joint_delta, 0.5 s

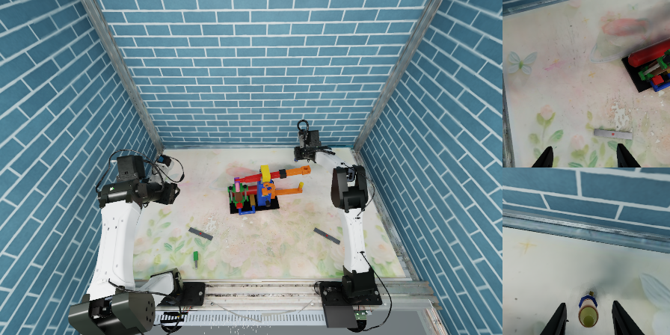R joints 7 141 116 -18 -4 -2, 642 -216 70, 70 15 -70, 19 -98 -2, 39. L joints 14 64 70 -62 17 23, 280 322 260, 59 -15 -79, -25 -97 0, 53. Camera -123 35 861, 64 0 -77, 0 -100 -1

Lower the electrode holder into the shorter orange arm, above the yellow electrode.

R500512512500500500499 L500500500500500500501
